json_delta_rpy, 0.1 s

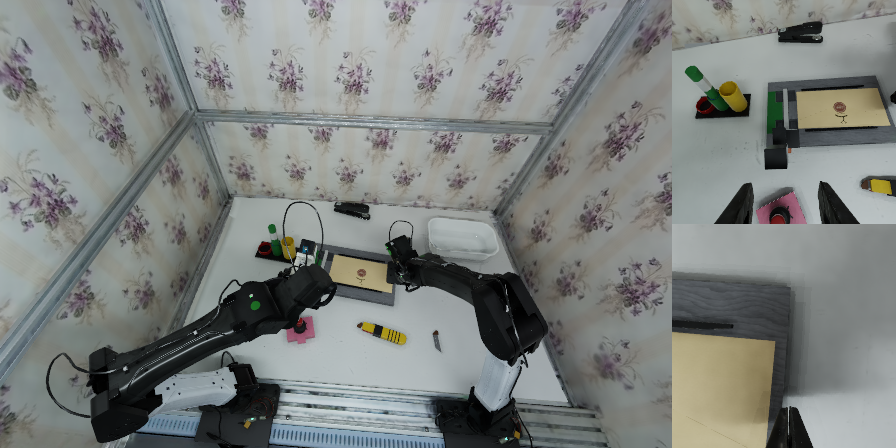R 386 -127 47, 47 -3 -88, -5 -100 0, 0. L 231 146 263, 78 -8 -62, -15 -99 -5, 44. Camera -127 58 889, 65 4 -76, 7 -100 1

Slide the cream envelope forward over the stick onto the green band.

{"left": {"position": {"x": -1.3, "y": 1.9, "z": -2.9}, "rotation": {"roll": -0.4, "pitch": -0.5, "yaw": 0.0}}}
